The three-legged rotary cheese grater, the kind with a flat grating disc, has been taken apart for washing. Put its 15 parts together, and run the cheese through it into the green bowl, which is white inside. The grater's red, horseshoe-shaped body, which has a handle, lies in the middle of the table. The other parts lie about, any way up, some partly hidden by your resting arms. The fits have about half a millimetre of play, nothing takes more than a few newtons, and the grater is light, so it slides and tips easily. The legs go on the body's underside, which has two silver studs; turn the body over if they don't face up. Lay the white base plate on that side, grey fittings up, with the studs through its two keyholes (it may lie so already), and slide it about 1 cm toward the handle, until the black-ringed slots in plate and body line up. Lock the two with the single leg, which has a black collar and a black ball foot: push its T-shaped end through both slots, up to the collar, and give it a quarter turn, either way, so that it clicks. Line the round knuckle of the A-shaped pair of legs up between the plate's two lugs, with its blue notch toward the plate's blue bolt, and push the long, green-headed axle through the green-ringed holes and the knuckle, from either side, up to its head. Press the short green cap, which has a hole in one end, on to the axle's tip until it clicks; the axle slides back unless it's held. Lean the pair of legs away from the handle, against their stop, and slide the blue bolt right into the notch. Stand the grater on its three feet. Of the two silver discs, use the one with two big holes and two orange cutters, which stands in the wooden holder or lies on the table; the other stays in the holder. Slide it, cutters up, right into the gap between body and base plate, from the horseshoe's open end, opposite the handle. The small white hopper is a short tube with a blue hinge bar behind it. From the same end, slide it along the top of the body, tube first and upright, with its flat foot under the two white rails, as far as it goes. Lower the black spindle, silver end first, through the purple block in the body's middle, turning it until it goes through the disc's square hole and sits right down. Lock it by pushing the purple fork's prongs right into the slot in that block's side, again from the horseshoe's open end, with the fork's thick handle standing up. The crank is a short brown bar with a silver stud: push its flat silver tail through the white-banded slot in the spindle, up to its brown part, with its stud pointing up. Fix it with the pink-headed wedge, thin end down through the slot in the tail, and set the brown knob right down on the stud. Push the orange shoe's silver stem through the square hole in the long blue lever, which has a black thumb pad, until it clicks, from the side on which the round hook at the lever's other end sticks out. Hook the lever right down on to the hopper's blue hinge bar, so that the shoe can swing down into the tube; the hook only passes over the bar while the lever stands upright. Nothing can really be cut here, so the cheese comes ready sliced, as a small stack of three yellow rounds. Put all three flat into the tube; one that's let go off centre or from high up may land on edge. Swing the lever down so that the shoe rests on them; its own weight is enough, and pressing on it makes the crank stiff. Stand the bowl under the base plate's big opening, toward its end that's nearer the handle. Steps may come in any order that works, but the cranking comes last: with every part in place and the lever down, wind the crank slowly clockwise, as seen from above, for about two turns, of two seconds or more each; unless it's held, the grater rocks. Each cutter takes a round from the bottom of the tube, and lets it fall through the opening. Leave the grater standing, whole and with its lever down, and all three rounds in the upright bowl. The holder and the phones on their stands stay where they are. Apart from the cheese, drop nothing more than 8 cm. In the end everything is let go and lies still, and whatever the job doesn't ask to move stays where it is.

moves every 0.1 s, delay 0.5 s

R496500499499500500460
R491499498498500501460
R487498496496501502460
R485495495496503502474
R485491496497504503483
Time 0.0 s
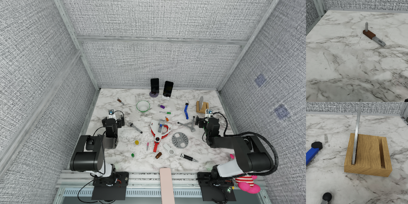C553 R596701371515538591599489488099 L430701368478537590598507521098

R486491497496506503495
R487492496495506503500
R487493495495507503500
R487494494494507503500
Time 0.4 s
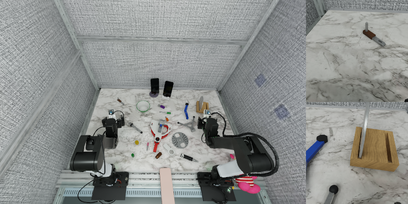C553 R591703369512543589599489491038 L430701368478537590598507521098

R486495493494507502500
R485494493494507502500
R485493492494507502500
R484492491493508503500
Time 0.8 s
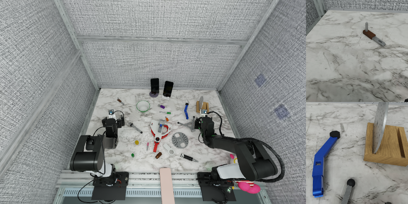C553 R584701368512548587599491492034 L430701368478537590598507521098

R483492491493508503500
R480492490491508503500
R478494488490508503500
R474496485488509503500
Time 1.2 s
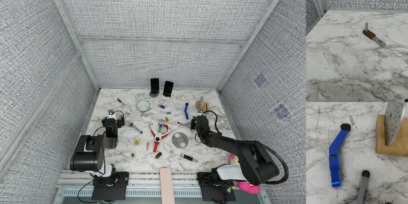C553 R577701365511555583599492492034 L430701368478537590598507521098

R471500482486509502500
R484503485489508500500
R485502484488509500500
R483502483487509500500
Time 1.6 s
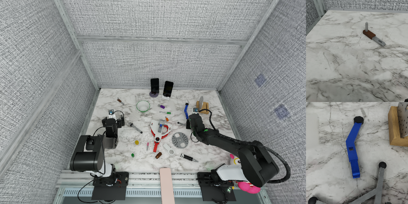C553 R567698363510561578599496491034 L430701368478537590598507521098

R482499487489508500500
R477498484489507501500
R476500481487507501500
R484500485489506500500
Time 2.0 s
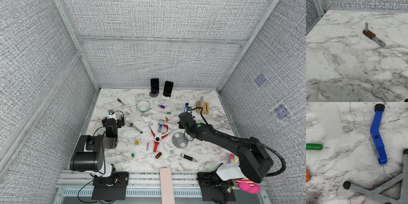C553 R556698359509570570599499489034 L430701368478537590598507521098

R481501484488505500500
R482502482487506500500
R476500483487505501500
R474500481487505501500
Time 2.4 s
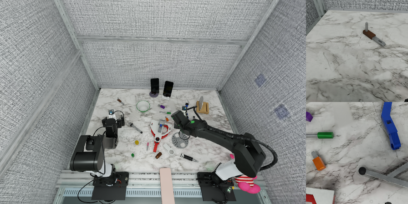C553 R546697356509577563599500485034 L430701368478537590598507521098

R477500481487505501500
R479501481486505500500
R479501481486504500500
R479501480486504500500
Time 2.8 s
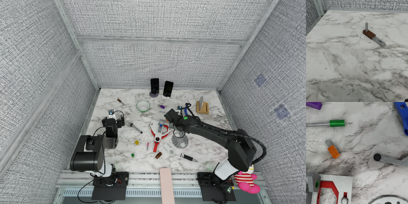C553 R537696353508583555598502482034 L430701368478537590598507521098

R480501480486504499500
R482501481487504499500
R487501482488504498500
R492502483490503498500
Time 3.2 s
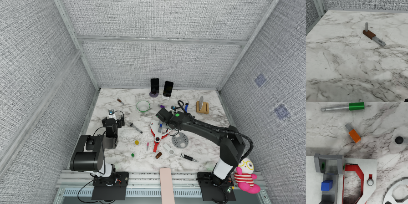C553 R526695350506589546598504480034 L430701368478537590598507521098

R496502485491503497500
R497502487492503497500
R498501489493502497500
R498501489494502497500
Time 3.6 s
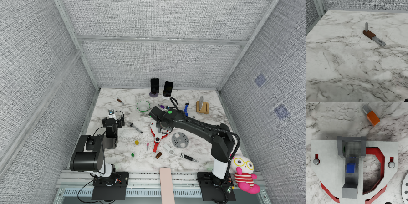C553 R517694346503593537597505478034 L430701368478537590598507521098

R499501489494502496500
R498501490494502496500
R500502491494501496500
R504503492495501496500
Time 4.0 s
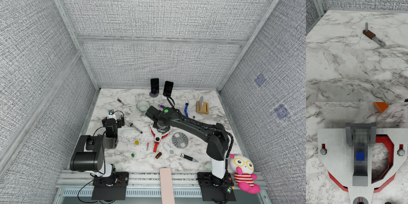C553 R513694344502595531597505476034 L430701368478537590598507521098

R507503492496501496500
R507502493497501496500
R507502494497501496500
R507502494498501496500
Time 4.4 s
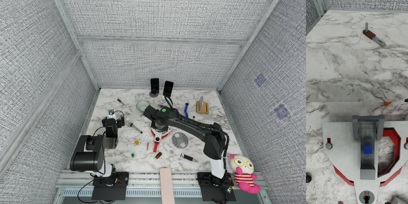C553 R510693343502596528597505475034 L430701368478537590598507521098

R506501495498501496500
R504501497499500497500
R502501499
hold
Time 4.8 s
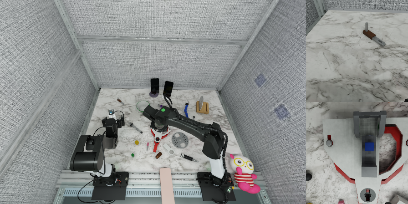C553 R511694342502596527597505475034 L430701368478537590598507521098

hold
hold
R500499502
hold
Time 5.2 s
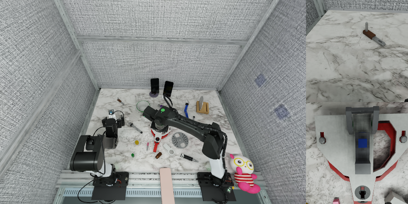C553 R512694341505597525597501475034 L430701368478537590598507521098

R505494515
R509489528
R509489528
R516496534
R518504535
R517508540499498498500
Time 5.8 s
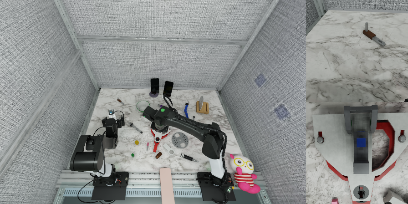C553 R512694341506597525597501475034 L430701368478537590598507521098

R516515541499497498500
R514519539499497499500
R510519531500496500500
R506522529501496501500
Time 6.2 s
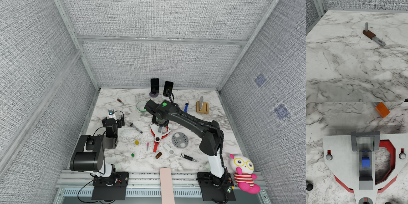C553 R514691352505596526596502473034 L430701368478537590598507521098

R504523528501497502500
R502527523501497502500
R502529519
R499525509500498502500
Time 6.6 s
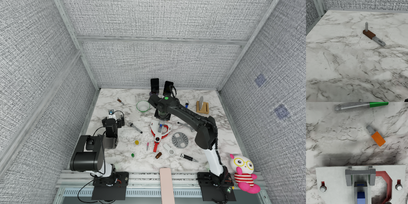C553 R519697364508596525596499473034 L430701368478537590598507521098

R496522502
R496516497
R495511494
R496506492
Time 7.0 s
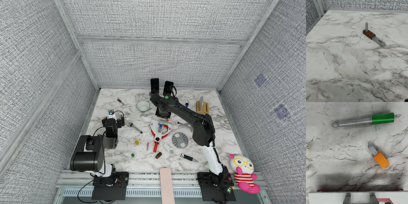C553 R520704370508596526597499475034 L430701368478537590598507521098

R495502491
R494499490501499503500
R495495490501500503500
R497491492501500503500
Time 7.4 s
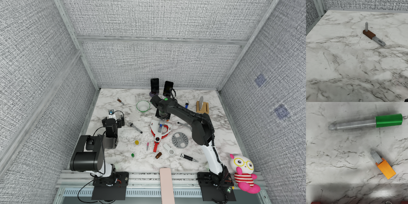C553 R520709370509596526597498475034 L430701368478537590598507521098

R498488494501500503500
R500482497
R501476499
R498467490501500503500
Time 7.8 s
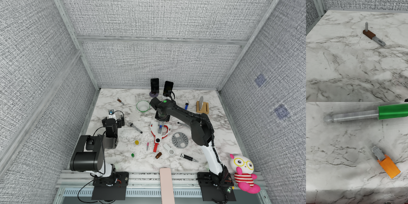C553 R519712369509596526597497476034 L430701368478537590598507521098

R494460482501500503500
R490460470501500504500
R487461462502500504500
R491469469502501504500
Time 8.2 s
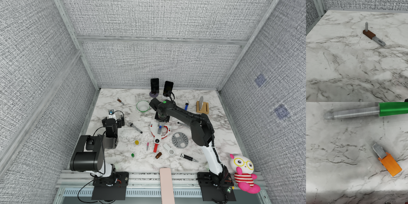C553 R519712368509596525597497476034 L430701368478537590598507521098

R496476468
R499482471
R501483471
R501484480
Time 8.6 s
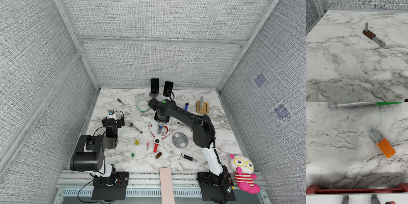C553 R516704361508596526597498477034 L430701368478537590598507521098

R500483483
R502485485
R504485485
R504485486
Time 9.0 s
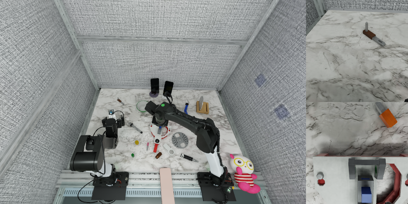C553 R514700352507596525597499477034 L430701368478537590598507521098

R503485487
R504486489
R505488489
R505488490
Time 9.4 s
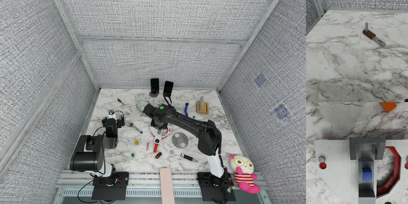C553 R512698347507596525597499477034 L430701368478537590598507521098

R505488491
R505488494
R506489496
R506490498
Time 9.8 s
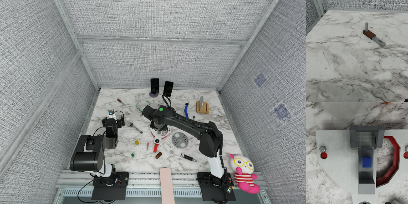C553 R511696343507596525597499477034 L430701368478537590598507521098

R506490498
R506490498
R506490498
R505491499
